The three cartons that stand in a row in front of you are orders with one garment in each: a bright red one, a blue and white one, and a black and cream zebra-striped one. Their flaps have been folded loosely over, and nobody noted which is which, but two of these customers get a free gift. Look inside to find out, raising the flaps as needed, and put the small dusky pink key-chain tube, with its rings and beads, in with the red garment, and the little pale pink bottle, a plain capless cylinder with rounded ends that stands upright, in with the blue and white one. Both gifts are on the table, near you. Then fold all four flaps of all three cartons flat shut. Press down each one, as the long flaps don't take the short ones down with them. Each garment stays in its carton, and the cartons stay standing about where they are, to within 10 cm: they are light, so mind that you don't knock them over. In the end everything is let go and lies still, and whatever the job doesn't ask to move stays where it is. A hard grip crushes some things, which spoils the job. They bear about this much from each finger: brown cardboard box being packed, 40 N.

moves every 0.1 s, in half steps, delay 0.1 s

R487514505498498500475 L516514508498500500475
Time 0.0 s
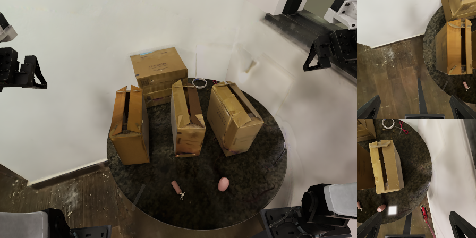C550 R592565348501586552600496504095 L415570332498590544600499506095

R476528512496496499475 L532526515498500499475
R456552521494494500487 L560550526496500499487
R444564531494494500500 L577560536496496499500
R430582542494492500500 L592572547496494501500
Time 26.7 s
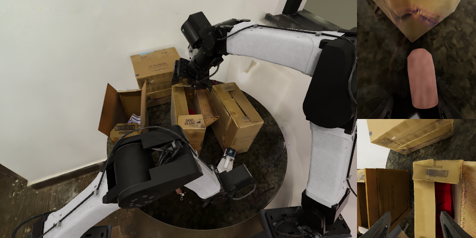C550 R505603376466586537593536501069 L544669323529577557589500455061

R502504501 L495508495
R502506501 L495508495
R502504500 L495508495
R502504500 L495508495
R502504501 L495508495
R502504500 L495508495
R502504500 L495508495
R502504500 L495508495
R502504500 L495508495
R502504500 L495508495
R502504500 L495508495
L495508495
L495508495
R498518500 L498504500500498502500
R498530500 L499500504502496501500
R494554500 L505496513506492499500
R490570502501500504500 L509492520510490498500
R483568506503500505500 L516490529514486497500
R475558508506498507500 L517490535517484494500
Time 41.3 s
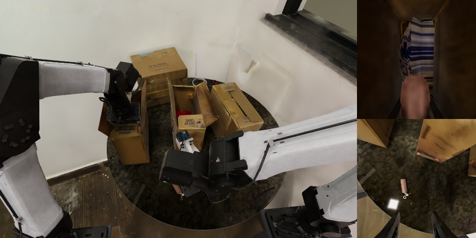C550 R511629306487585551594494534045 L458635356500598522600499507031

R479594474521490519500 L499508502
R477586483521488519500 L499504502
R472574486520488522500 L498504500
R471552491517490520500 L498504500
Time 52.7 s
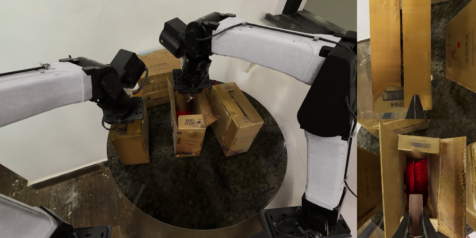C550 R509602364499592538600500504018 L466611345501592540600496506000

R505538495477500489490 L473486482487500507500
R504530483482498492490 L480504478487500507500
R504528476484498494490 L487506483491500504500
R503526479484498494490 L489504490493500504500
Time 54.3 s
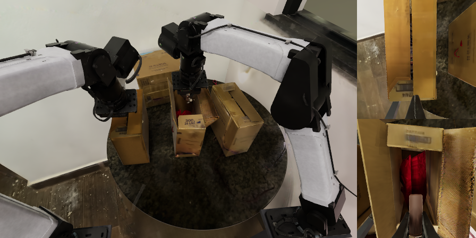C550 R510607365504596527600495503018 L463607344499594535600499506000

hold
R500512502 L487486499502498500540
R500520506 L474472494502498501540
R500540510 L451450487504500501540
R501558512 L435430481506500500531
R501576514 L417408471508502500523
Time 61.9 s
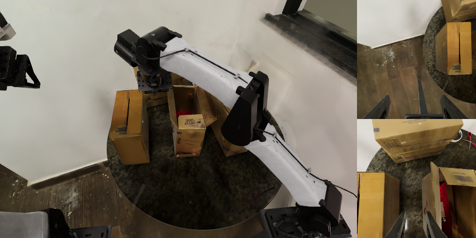C550 R484605374504581558600493503029 L415569331498590544600499506069

R500490502
R500492500
R500490500
R500490500
R500490500
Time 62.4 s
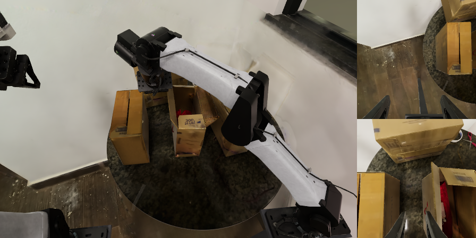C550 R484605374504581558600493503029 L415569331498590544600499506069

R500490498
R500492500
R500492500
R500496500
hold
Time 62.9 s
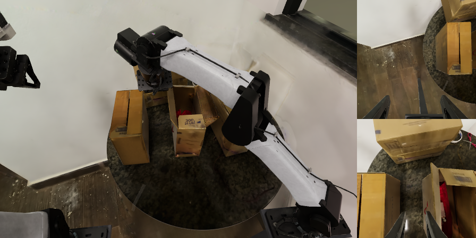C550 R484604374503581559600494503029 L415569331498590544600499506069

hold
hold
R500502500500500502470
R502504500500500502470
R500516500501500504489
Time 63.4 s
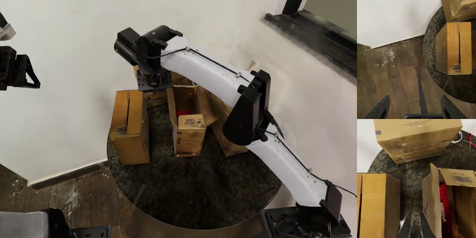C550 R485604374503581558600494503006 L415569331498590544600499506069

R495528503501500506500
R493548504500500506500
R491558506500500508500
R498554509500500508500
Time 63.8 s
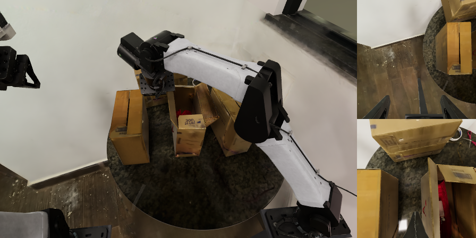C550 R486608373504581558600493503000 L415569331498590544600499506069

R503542512502500510500
R516518516502500510500
R529502517502500510500
R542492518502500508500
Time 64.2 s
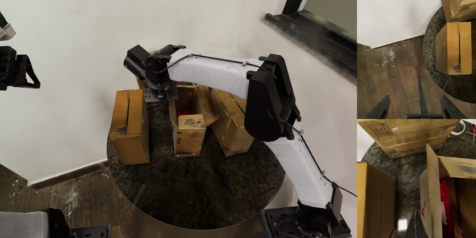C550 R489614372503581558600494502000 L415569331498590544600499506069

R549490516501498506500
R553494516
R551496516
R542492527
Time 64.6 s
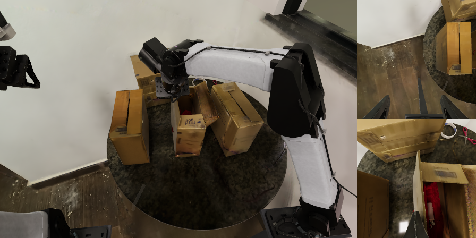C550 R498610374502581559600497501000 L415569331498590544600499506069

R534488537
R519496553
R505500563
R495532561496496499500
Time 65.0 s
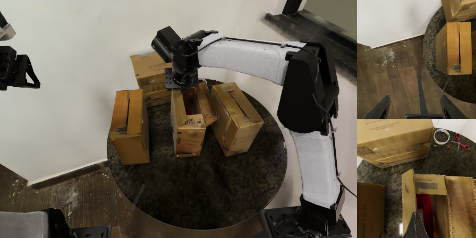C550 R504604381500579561600499500000 L415569331498590544600499506069

R494582551490494492500
R501628520484494487500
R501634506485494491500
R503614495491496496500
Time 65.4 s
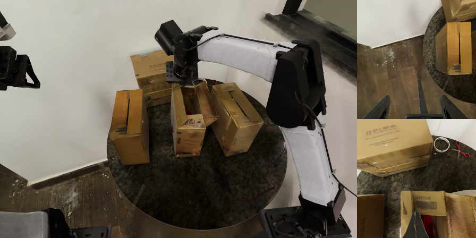C550 R504608388500579561600499501000 L415569331498590544600499506069

R502594493494496500500
R499568496
R496542499
R488524503495496503500
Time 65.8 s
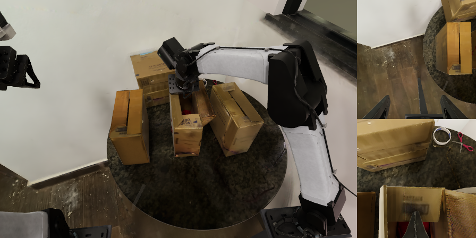C550 R506617387502580561600497501000 L415569331498590544600499506069

R487508505492496502500
R484480504492496502500
R484462504492498502500
R503466479488498503500
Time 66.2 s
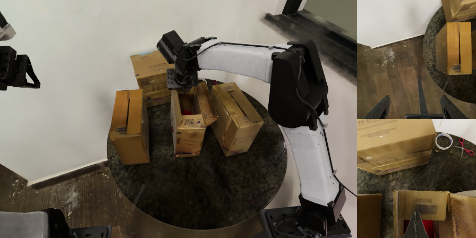C550 R503610389498578563600501502000 L415569331498590544600499506069

R522478455484498504500
R560496425482498511500
R583490413484498520500
R610490419491500531500
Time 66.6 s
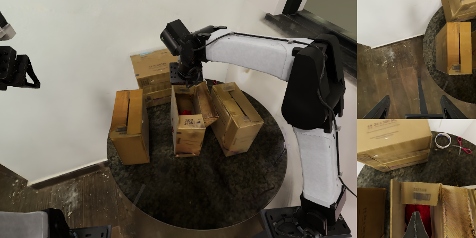C550 R509605381496581559600503503000 L415569331498590544600499506069

R615488440498500542500
R604502453498500542500
R587508460500496539500
R552512468500490533500
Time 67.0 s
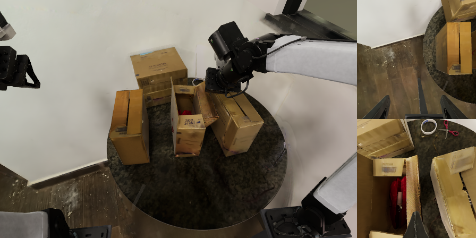C550 R533602368486581557598519497000 L415569331498590544600499506069

R534516471499488527500
R507512486499488519500
R491514496499488513500
R482514502498490509500
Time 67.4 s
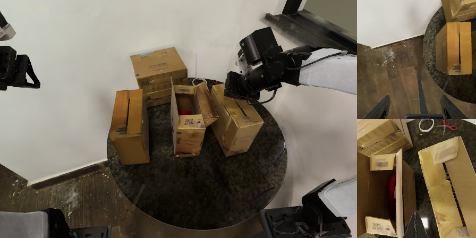C550 R541602364477579557596530498000 L415569331498590544600499506069

R486518501497492505500
R490518502497494503500
R492520502497496503500
R494520501
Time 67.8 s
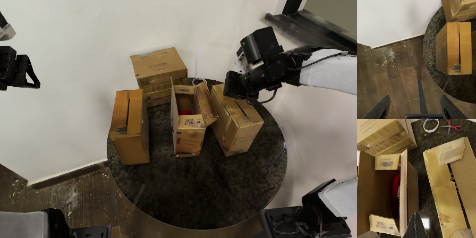C550 R540601364474578557595532500000 L415569331498590544600499506069

R496518501
R499514502
R499508502
R500504500
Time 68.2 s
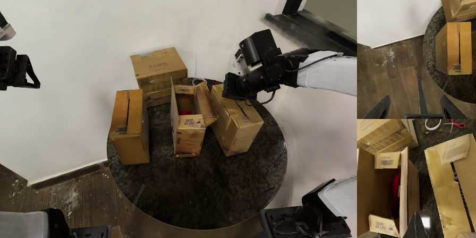C550 R539603364472578556594533501000 L415569331498590544600499506069

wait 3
R500512500498498499500
R500522500495498497500
R500540500488496495500
R500552498484494494500
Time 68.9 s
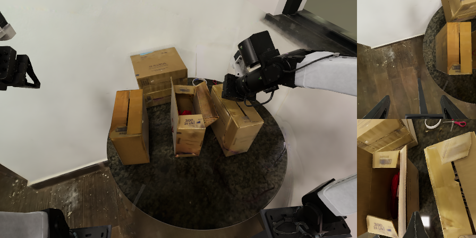C550 R539605364473579555595532501000 L415569331498590544600499506069

R498556499482494494500
R497554497482492494500
R489540497484492496500
R483528496487494497500
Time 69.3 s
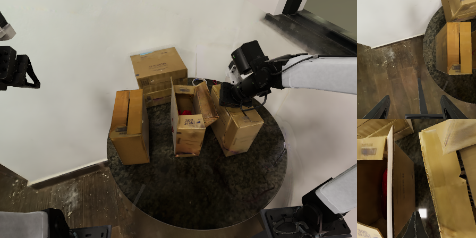C550 R539615364474585546596528501000 L415569331498590544600499506069

R470506497491496498500
R462490497495496497500
R453478495495496489500
R454478491493498481500
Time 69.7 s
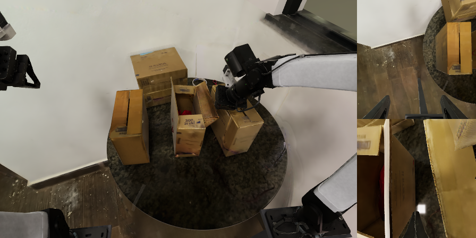C550 R535618364474587542596527503000 L415569331498590544600499506069

R460478489494502468500
R468482485494504458500
R471486483495506454500
R477490483497508453500
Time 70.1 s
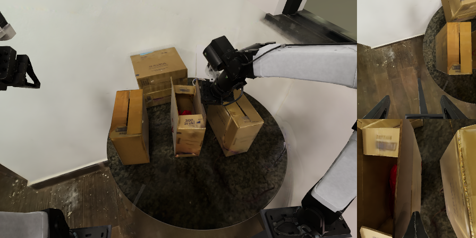C550 R525613365483589541598516506000 L415569331498590544600499506069

R483502482497510462500
R485508481497510470500
R491520482497510480500
R494524483499508486500
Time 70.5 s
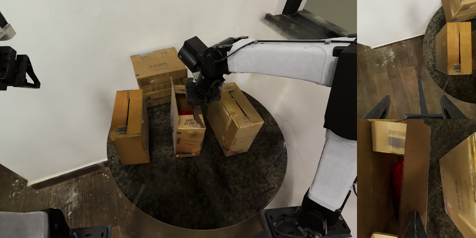C550 R518613364496591541600502506000 L415569331498590544600499506069

R504532483500508490500
R508542482500506492500
R514546480500506492500
R514540480500504494500
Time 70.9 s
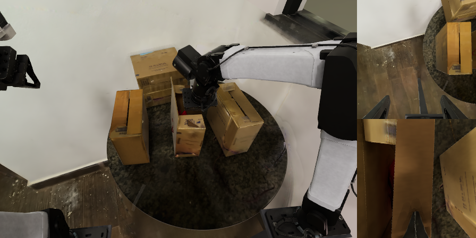C550 R517618361499592540600499504000 L415569331498590544600499506069

R509522487501504496500
R509522487499504494500
R506504492496504493500
R501486498496502493500
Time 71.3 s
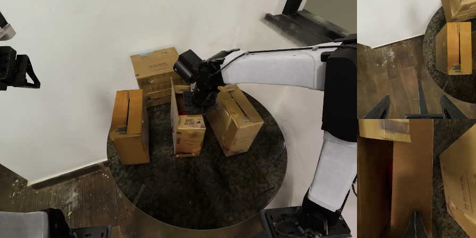C550 R518619361499591542600499504000 L415569331498590544600499506069

R494456500494502493500
R488426501496502493500
R475408484497502495500
R470410462494502493500
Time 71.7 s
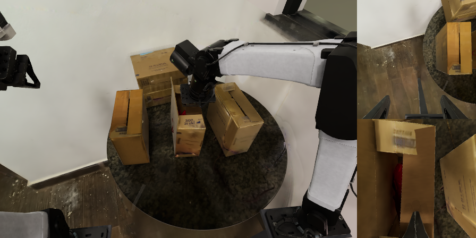C550 R514611364498590543600500504000 L415569331498590544600499506069

R452440434491502488500
R438466419490504486500
R436500417490506484500
R441518422492508484500
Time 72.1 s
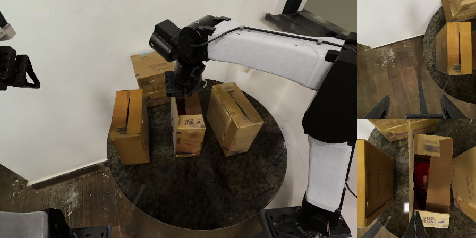C550 R501599357494590543600503507000 L415569331498590544600499506069

R463526443494510485500
R480524462499512486500
R501512479501512489500
R510500491502510491500
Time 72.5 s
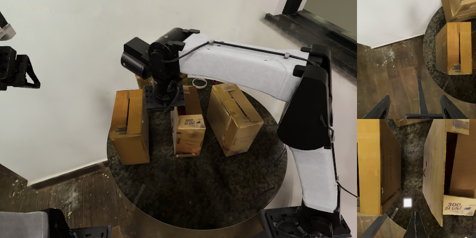C550 R491604347497592540600500507000 L415569331498590544600499506069

R516494498502508493500
R516494498502506491500
R514494499502506491500
R514494499502504491500
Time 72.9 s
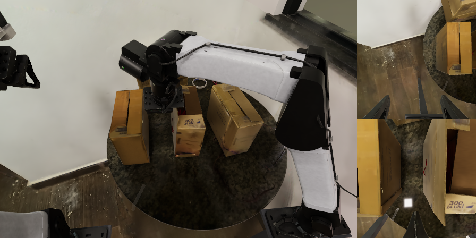C550 R491604347499592540600499505000 L415569331498590544600499506069

R512498499502504493500
R512502499500502494500
R506502499
hold
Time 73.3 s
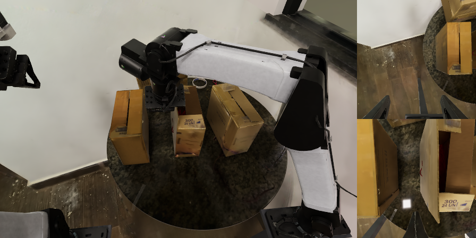C550 R493603347502591541600497503000 L415569331498590544600499506069

hold
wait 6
R500512498
R500522498
R502536500
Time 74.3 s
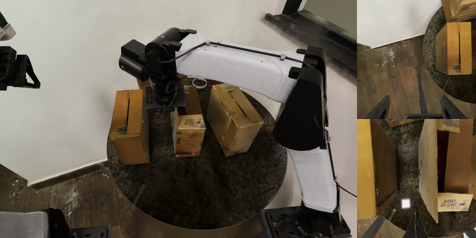C550 R493604347503591540600495503000 L415569331498590544600499506069

R506538499
R511530501
R518520506504500507500
R527498510506500509500
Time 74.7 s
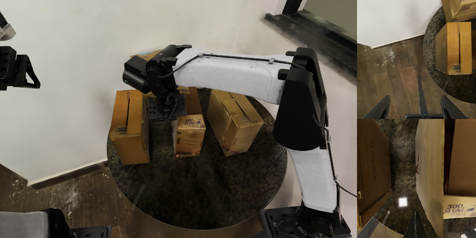C550 R495614346507592538600491503000 L415569331498590544600499506069

R534478512507500513500
R539470517507500513500
R544474518507500513500
R538492513504498509500
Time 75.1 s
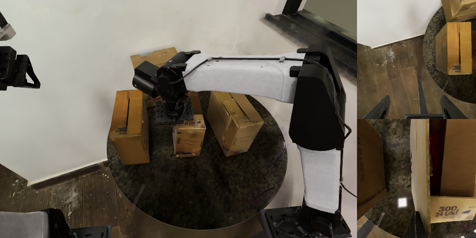C550 R501615346506592539600492502000 L415569331498590544600499506069

R535506508504498507500
R531520500501498506500
R532532496
R533532492
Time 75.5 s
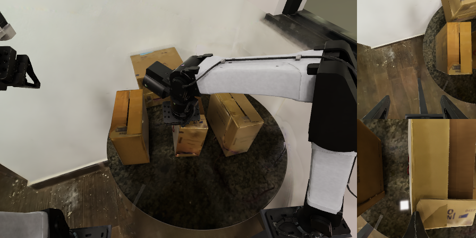C550 R503617347502591542600497502000 L415569331498590544600499506069

R538540488
R540540488494500491500
R544538487491500488500
R541522492490500484500
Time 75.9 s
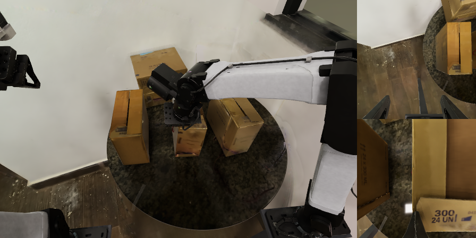C550 R502617347495589545600504503000 L415569331498590544600499506069

R540506496489500482500
R538480503491500482500
R531456507492500484500
R528438512495500489500
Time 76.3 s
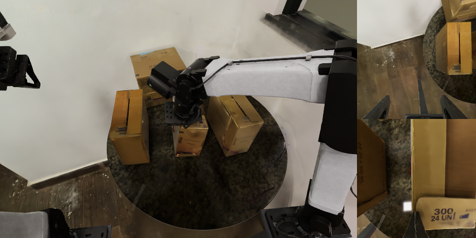C550 R504616347498590543600500503000 L415569331498590544600499506069

R526430514496500493500
R533446510496500491500
R537462509496500491500
R533486502494498491500
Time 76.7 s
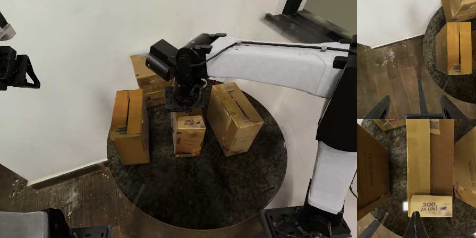C550 R505604350499590543600500502000 L415569331498590544600499506069

R527496500496498493500
R518498500
R513496501
R511496501
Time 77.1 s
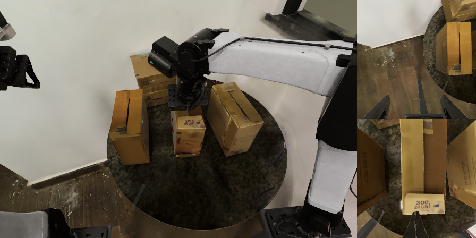C550 R507604350502591541600497503000 L415569331498590544600499506069

R511496501
R509496502
R509496502
R506496499
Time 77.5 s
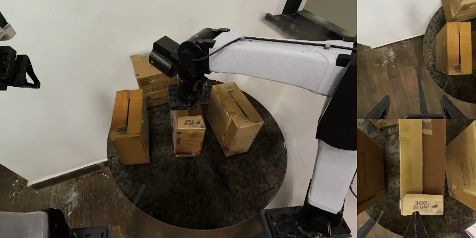C550 R508604350502591541600496503000 L415569331498590544600499506069

R503496497
R501496498
R501494498
R500494498
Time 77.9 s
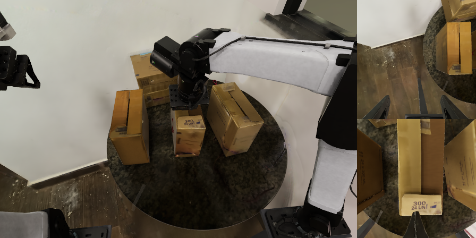C550 R509604350503591541600495503000 L415569331498590544600499506069

R500496498
hold
hold
hold
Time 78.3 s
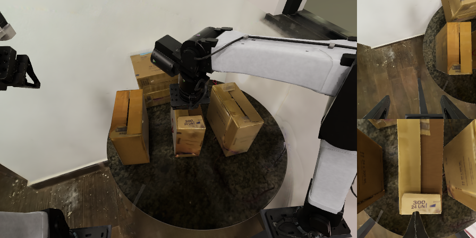C550 R509603350502591541600496503000 L415569331498590544600499506069

R508508500
R518514500
R527528501
R529534507
R521544509501500506500
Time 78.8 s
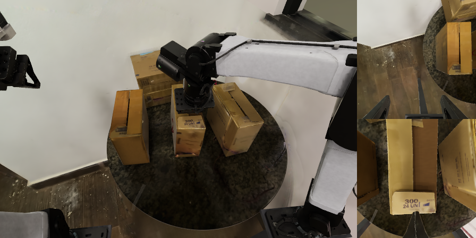C550 R514607349505592540600493503000 L415569331498590544600499506069

R513550509502498508500
R501554506504498507500
R499554502504498509500
R494544501506498509500
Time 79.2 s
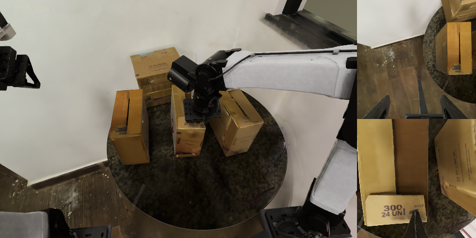C550 R520617348507592538600492502000 L415569331498590544600499506069

R492534502507498511500
R492528500504498507500
R494532500
R490518502
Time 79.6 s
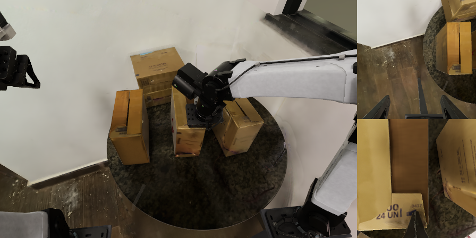C550 R520619347502591542600496503000 L415569331498590544600499506069

R485504508
R481478513
R478452518
R480434519
